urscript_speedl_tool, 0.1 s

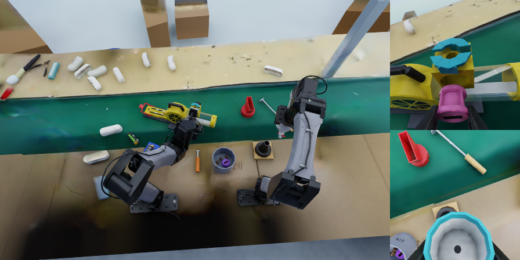R 344 750 450, 12 93 35, 96 -1 -29, 56. L -35 875 528, 18 44 88, 95 18 -28, 33. Camera 982, -2 88 48, 100 2 0

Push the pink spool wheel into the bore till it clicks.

speedl(in_tool([0.000, 0.000, 0.000, 0.00, 0.00, 0.00]), a=5) # right
rq_move(215) # right
speedl(in_tool([-0.003, 0.003, -0.006, 0.00, 0.00, 0.00]), a=5) # left
rq_move(255) # left
